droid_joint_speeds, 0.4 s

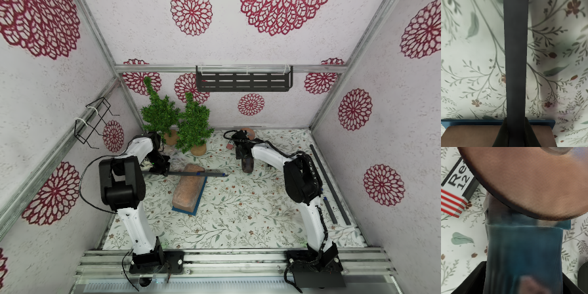R joints 30 133 105 -38 25 23, 505 -91 57, 56 -16 -81, -2 -98 18, 67. L joints 8 118 89 -65 7 -70, 371 337 62, -4 -12 -99, 97 -23 -1, 14. Camera -56 59 795, 63 0 -77, -1 -100 0

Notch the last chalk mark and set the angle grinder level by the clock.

[0.02, 0.05, 0.07, -0.03, 0.00, 0.02, 0.72, 0.00, 0.00, 0.00, 0.00, 0.00, 0.00, 1.00]
